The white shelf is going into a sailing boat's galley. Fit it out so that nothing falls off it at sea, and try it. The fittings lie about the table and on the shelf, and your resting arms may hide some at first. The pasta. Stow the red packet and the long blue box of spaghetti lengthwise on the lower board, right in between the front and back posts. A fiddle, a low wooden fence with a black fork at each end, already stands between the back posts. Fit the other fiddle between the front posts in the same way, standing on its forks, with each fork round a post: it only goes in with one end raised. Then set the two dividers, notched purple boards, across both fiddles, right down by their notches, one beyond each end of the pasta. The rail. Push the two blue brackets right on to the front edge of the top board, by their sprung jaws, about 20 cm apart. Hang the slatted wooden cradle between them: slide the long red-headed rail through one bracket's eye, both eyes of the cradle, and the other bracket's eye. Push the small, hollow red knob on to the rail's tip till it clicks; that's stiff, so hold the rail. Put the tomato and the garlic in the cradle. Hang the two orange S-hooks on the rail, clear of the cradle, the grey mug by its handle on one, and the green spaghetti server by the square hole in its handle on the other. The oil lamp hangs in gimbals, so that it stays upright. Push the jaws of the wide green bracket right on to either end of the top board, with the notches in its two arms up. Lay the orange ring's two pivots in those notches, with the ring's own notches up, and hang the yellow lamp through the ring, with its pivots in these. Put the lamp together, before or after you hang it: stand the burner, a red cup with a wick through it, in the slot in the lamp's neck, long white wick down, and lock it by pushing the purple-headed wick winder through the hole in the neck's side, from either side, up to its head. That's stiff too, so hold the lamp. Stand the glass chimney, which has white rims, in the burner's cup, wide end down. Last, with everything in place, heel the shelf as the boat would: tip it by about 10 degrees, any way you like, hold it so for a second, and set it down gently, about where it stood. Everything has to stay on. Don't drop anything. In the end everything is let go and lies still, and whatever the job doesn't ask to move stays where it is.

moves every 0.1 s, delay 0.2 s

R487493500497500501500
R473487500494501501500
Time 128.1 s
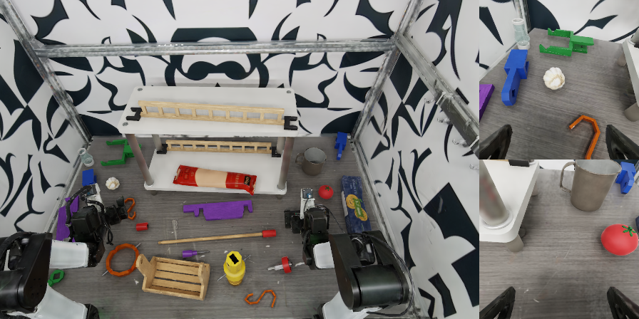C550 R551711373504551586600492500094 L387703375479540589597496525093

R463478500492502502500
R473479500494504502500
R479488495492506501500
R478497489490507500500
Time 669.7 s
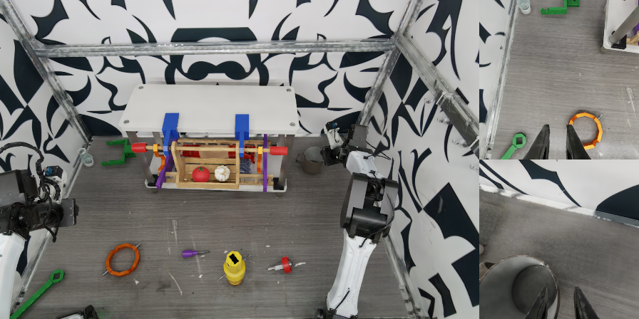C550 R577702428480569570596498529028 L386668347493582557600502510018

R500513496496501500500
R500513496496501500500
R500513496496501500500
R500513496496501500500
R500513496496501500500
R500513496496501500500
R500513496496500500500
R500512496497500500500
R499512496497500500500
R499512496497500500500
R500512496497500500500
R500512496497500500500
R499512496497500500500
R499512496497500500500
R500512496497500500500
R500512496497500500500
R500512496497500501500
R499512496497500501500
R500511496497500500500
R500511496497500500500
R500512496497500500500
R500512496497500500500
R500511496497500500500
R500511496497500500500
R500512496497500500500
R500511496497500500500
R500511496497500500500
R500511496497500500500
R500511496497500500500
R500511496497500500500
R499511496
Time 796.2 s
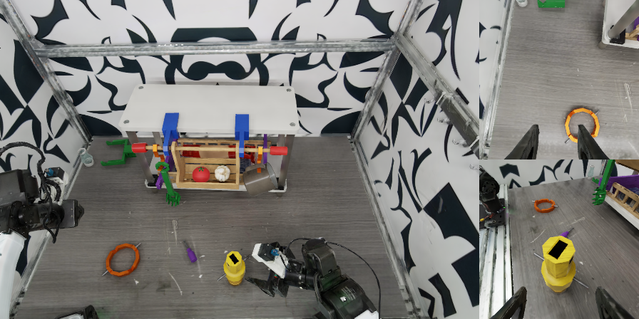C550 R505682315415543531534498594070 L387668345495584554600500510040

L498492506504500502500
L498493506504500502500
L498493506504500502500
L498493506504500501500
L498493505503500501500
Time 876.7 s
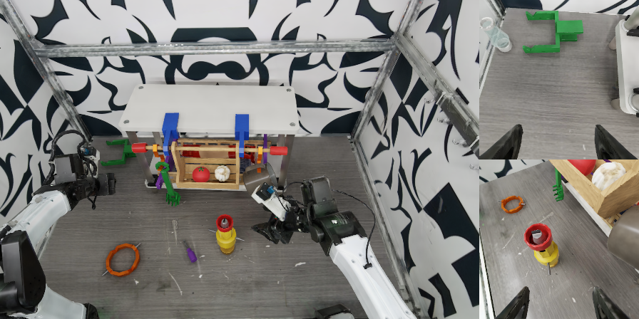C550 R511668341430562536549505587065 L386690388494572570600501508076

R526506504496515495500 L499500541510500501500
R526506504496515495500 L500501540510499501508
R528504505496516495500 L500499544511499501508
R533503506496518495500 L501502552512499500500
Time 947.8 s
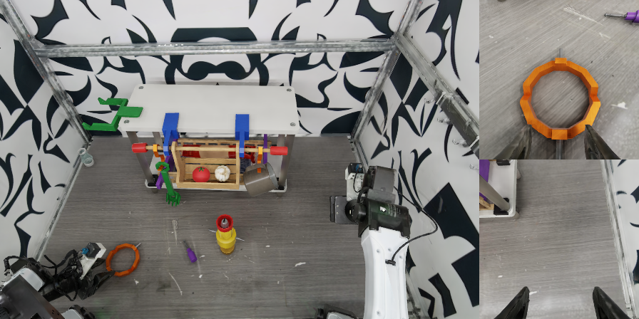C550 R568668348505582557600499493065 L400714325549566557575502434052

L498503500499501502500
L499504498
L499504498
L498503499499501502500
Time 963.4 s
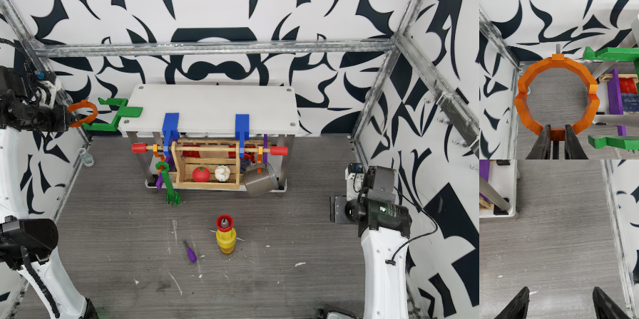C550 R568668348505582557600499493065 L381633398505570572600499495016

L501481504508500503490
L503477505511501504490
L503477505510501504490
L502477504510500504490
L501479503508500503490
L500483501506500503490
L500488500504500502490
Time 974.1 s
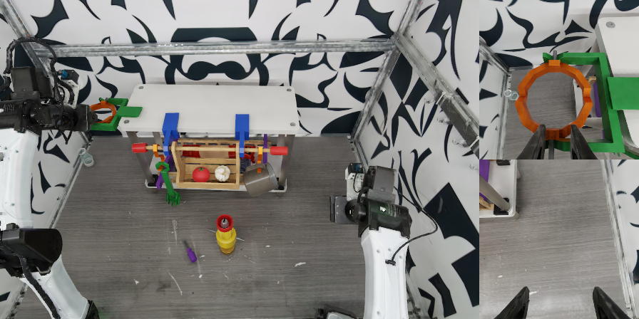C550 R568668348505582557600499493065 L395631399506567574600500491025

L497506500
L497506500
L497506499
L497506499
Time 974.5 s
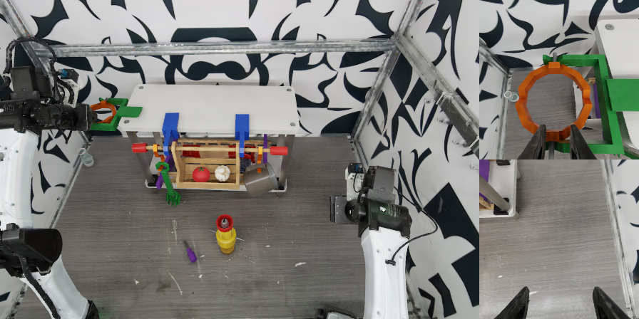C550 R568668348505582557600499493065 L395631399507566575600500491025

L497506499
L497506499
L497506499
L498506499
L499508500497501500500
L500510500497501500500
L500510501497500500500
L499510501
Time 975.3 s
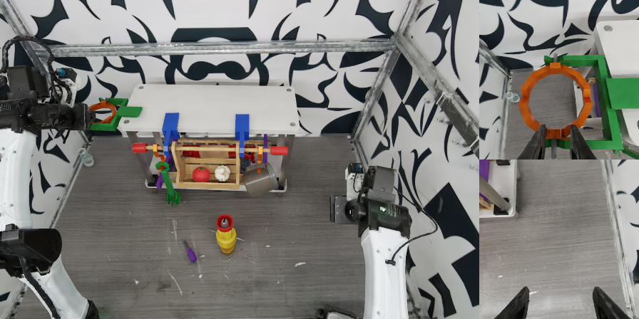C550 R568668348505582557600499493065 L395630399507566575599501490025

L499510501497500500500
L499510501497500500500
R488505493501497500500 L499505495
R476511486502495500500 L498501489
R466516481504494500500 L498496483498499499500
R475511486504496500500 L498494484
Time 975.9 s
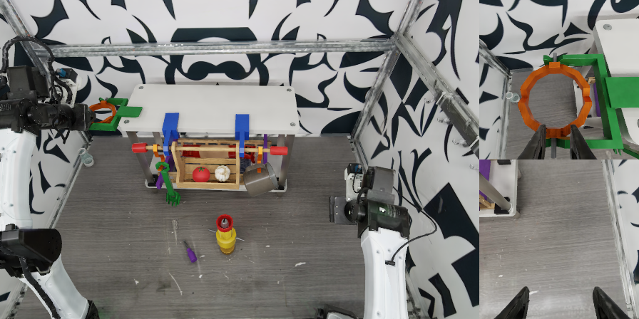C550 R565669347503582557600499496065 L395631398507567574599501489025

R478510489505498500494 L499491477504500500500
R476512490505498500494 L500494472506500499500
R469516486505497500500 L499496469509500500500
R478510489505499500500 L499490482510500500500
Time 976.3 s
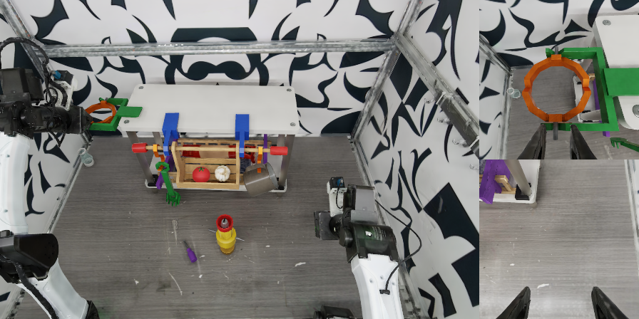C550 R554674341497581559600500505060 L394631391507567573599500490025

R481509491505501500500 L498496485508499500500
R479511492505502500500 L496506485505499500500
R471515488505500500500 L495521477501498500500
R481510492505502501500 L495515482
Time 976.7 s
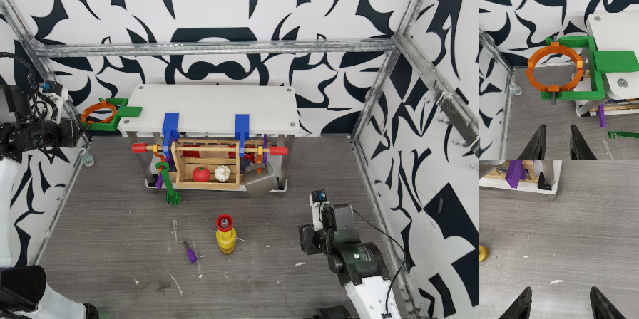C550 R543678335492579561599500514060 L394629383507562578600501491025

R483509494506505501495 L496514482500497500500
R481509495507505501495 L495519483498496501500
R471513491507502501500 L493532477494495500500
R481509495507504501500 L493527482494495500500
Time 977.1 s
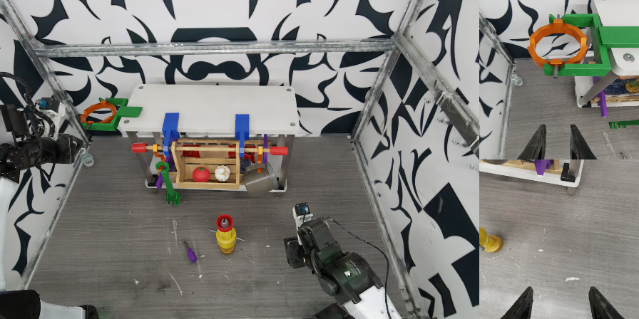C550 R533683330486577563598500521055 L393635375506563577600500493025

R482508498507506502500 L491526481494494501500
R479509499508506502500 L491528479493494501500
R470513495508503502500 L490537473490493501500
R478510498507504502500 L491530479492494500500
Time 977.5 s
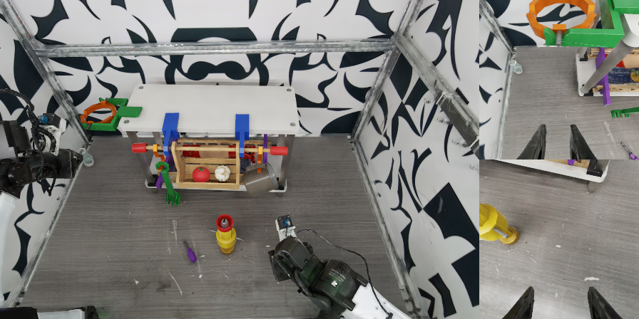C550 R523687325482575564596500527055 L392643368503568573600500496025

R478508500508505503495 L492531478491494500500
R475507501509505504495 L491535475490494500500
R467510497509501504500 L491541469489493500500
R475507500508502504500 L492533475490494500500
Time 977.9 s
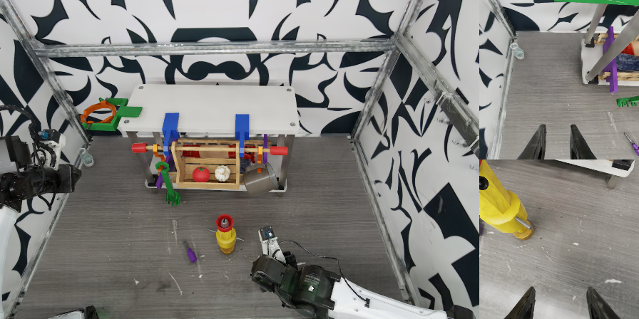C550 R513692321480573565595498531051 L390650361500572569600500500025

R474507502508502504500 L493532475490494501500
R471506502509501505500 L492534474490494501500
R463510500509499504500 L491542468488494500500
R472507501508500504500 L492534473489495500500
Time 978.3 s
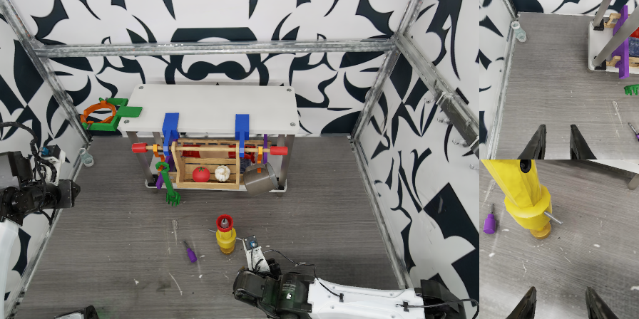C550 R503697319477571567594497534051 L388658353497577564600500505025

R471506504508500505494 L495523484492497501500
R467505505509499506494 L498515492494498501500
R461510505509497505500 L499513494495498501500
R469505505508497504500 L499512494495499500500
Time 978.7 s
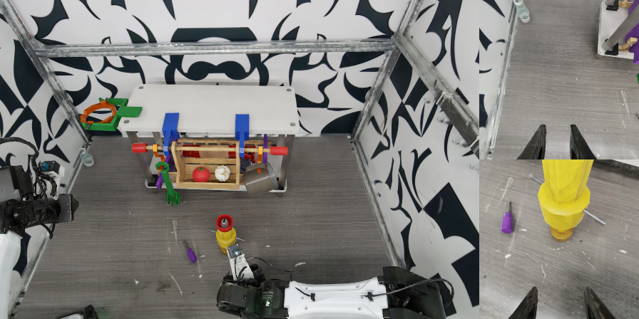C550 R493702318474569568592498538045 L386664348495580560600500508025

R466502508509496506500 L499512494495499500500
R461501510509495506500 L499512495495499500500
R458506511509494505500 L500512495495499500500
R464502510508495505500 L500512495495499500500
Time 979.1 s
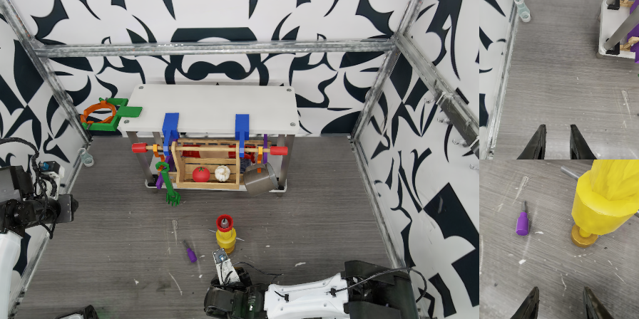C550 R484708318469566569590498543045 L386664348494580560600501508025

R466496512508495507500 L500512495495499500500
R469494513507496507500 L500512495496499500500
R472497514506496506500 L500512495496499500500
R476498513504496505500 L500511495496499500500
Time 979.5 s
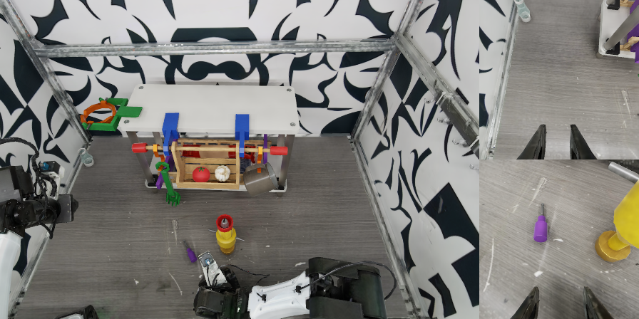C550 R475712320463562570587497549045 L386664348494580559600501509025

R479497510503496505500 L500508496497499500500
R481496508503497504500 L499508496497499500500
R482497507503497504500 L499508496497499500500
R484498507503498503500 L500508496497499500500
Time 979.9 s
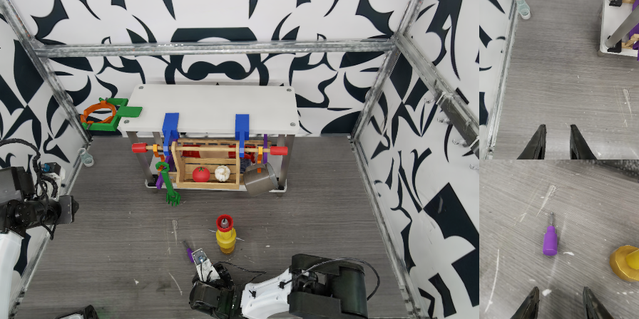C550 R470713323459559570585498552045 L386665347494581559600501509025

R486499508502498503500 L501507497497499500500
R486498508502498503500 L500508496497499500500
R489497506502499503500 L499507496497499499500
R491496505502499503500 L500507496497499499500
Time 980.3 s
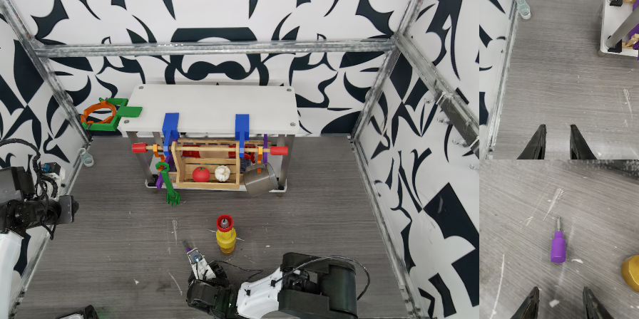C550 R467714324457558569584498554045 L386665347494581559600501509025

R493496504 L501507497497499499500
R494496504 L500507497497499500500
R496497504 L500507497
R497498504 L500507497
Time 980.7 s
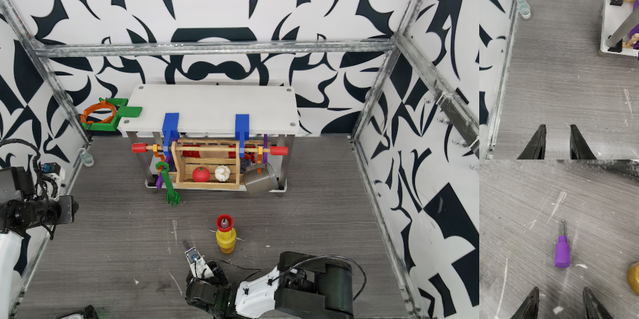C550 R466714324455557569583498555045 L386665347494581558600501509025

R497498504 L500507497
R497498504 L500507497
R497498504 L500507497
R497498504 L500507497
R497498504 L500507497
R497498504 L500506497
R497498503 L500504498
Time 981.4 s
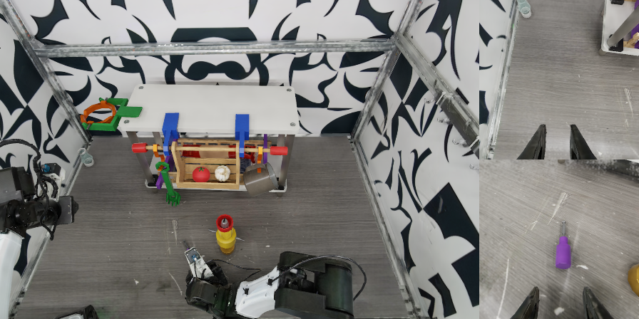C550 R466713324455557569583499556045 L386666347493582557600502509025

R498498502 L500502499
R499499501 L500502499
hold
hold
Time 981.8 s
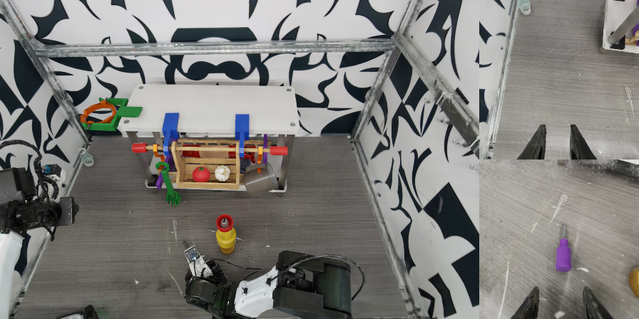C550 R465713325455556569583499555045 L386666347493582557600502509025

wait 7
R502500502500501499500
R503500502501502498500
R499505511500503498500
R496510518500504498500
R497511517500504498500
R495509514
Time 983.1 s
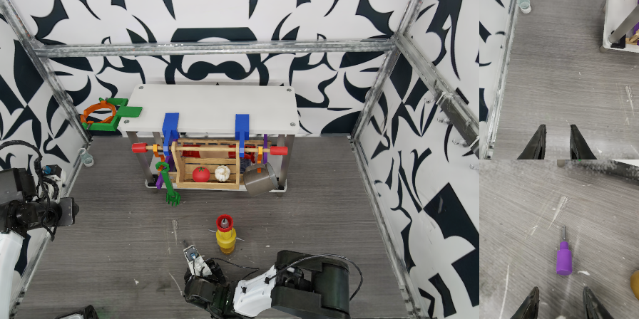C550 R464714328457556570585499553045 L386667346493582556600501510025

R493505510
R491504510
R492505508
R492505505
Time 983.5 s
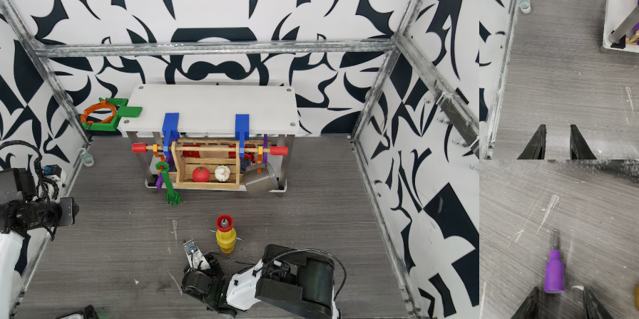C550 R463718333460557572586497550045 L386667346493582556600501510025

R492504504
R492504504
R493503503
R493502500
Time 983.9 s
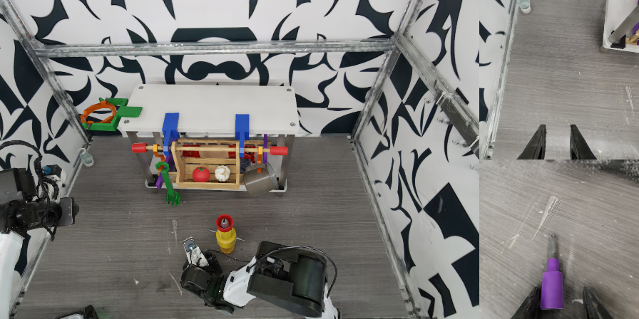C550 R462719335460556572586497550045 L386667346493582556600501510025

R494501497498498502500
R495501496498498502500
R496501496498498501500
R496501497
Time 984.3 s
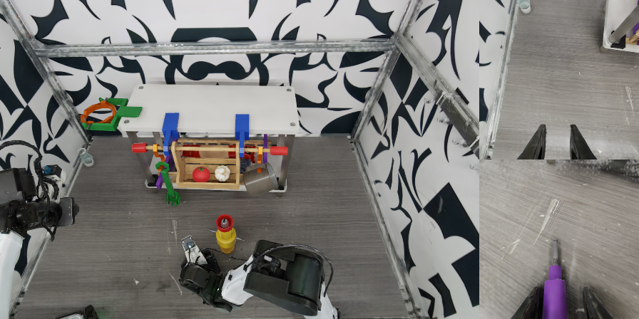C550 R461719336459556572586498551045 L386667346493582556600501510025

R497501497
R497501497
R498502496
R498502497
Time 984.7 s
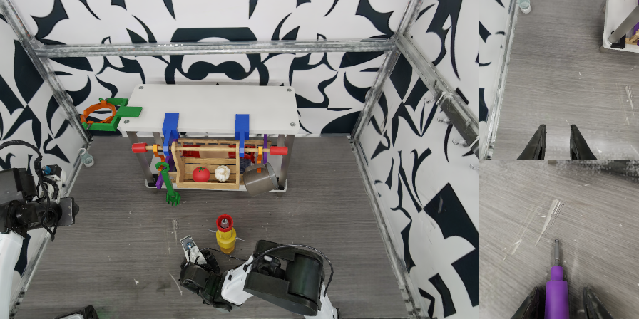C550 R460719336459556572586498551045 L386667346493582556600501510025

R498502497
R498502497
R498502497
R498502497
R498502497
R499501497
R499501498
hold
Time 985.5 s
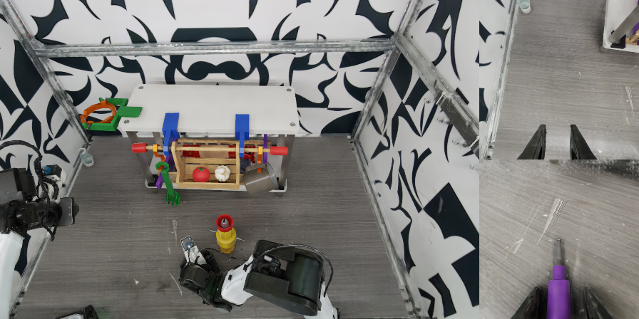C550 R460719335458556571586499552045 L386667346493582556600501510025

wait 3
R500501499500500500460
R500501499500500500460
R501501500500500500477
R501501500500500500482
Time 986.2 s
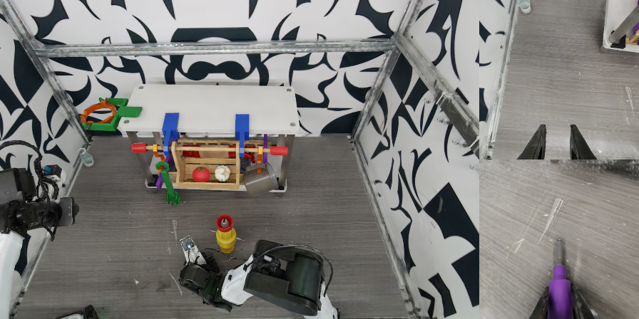C550 R460719335458556571585499552020 L386667346493582556600501510025

R501501500500500500481
R501501499500500500482
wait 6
R501489500 L515503499503505498505
R501477500 L530506497506509497505
R501468500 L539505496508512497500
R504459497500499501490 L543499498512513496505
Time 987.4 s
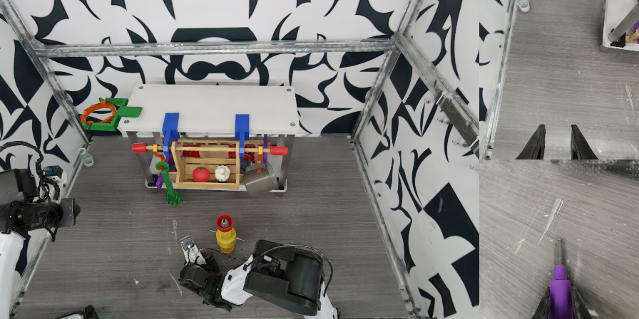C550 R460719335458557571585498552020 L389670345496583556600501506029

R505454495499497503490 L543496502514513495505
R508458493499496502490 L541498503513513494500
R519468485497492503490 L540498503513512494506
R529478478496489502490 L540497504513512494506
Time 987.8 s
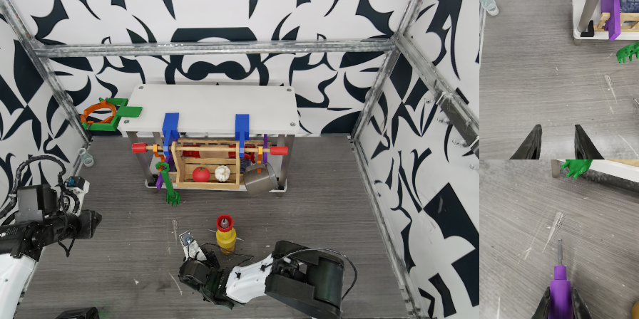C550 R460706334454555570585502553020 L403672342508578562600498491034

R537484473495486503490 L541496504514512494500
R526487481496489502490 L529493505512507495500
R525485483497488504490 L527493506512507495505
R528486482497487504490 L530493506512507495505
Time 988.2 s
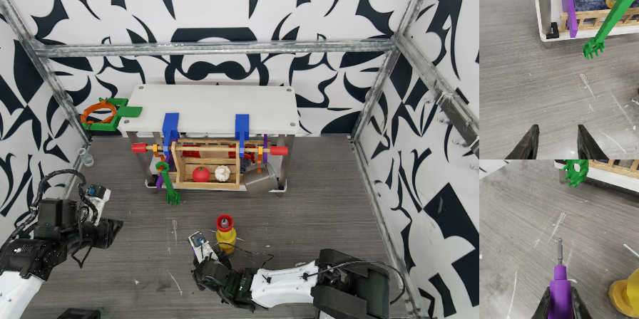C550 R470700328445555563579509561020 L416675340522573565597494475039

R537486478497485505490 L537495504513510494500
R527487482498488504490 L528493505511507495500
R526489484498487504490 L527491506512506494506
R530493484497486503490 L531490506513507494506
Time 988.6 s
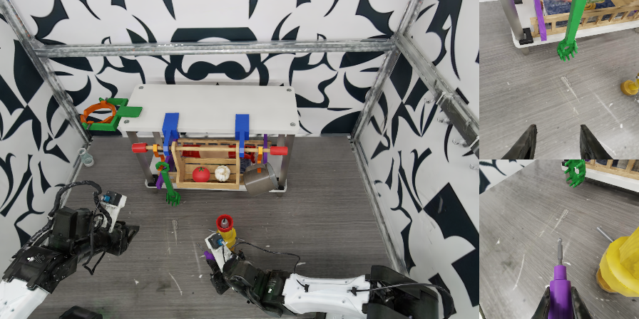C550 R480694323435552555571516569020 L426678339532568566593492464044

R540494483497485503490 L538493504514510494500
R529495483498487502490 L529491505512507494500
R528498484497485501490 L528488507513506493506
R532503487496483501490 L532487507514507493506
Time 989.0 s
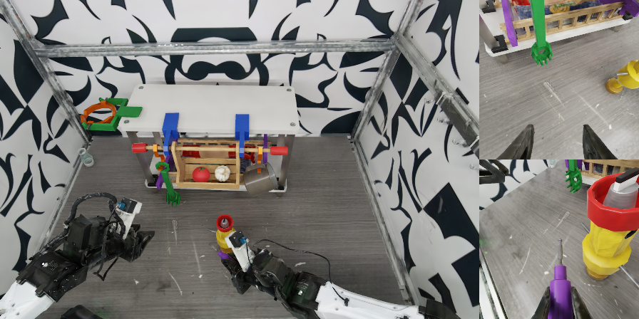C550 R491688322427546551564522573020 L436680337541563566588492453049

R541504489496483501490 L539490504515509492500
R528502483497482502490 L531488504513507493500
R521501481496478502490 L531487506513506492505
R522502484495475502490 L534486507513507492505
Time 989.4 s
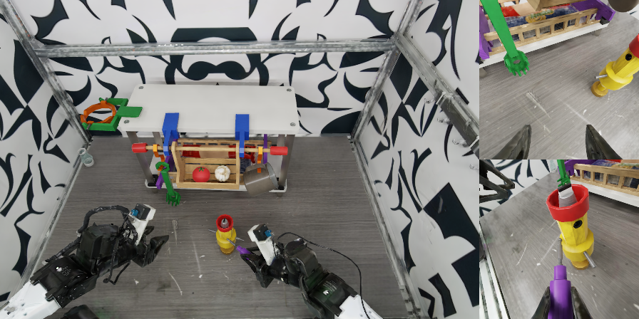C550 R504686325424543548561524575020 L446682336550556566582493443055

R531495494496477504490 L541489504514510491500
R518486489500477506490 L533488504512508492500
R511482489502474508490 L533485505513508491506
R511483492501474508490 L537482504514509490506
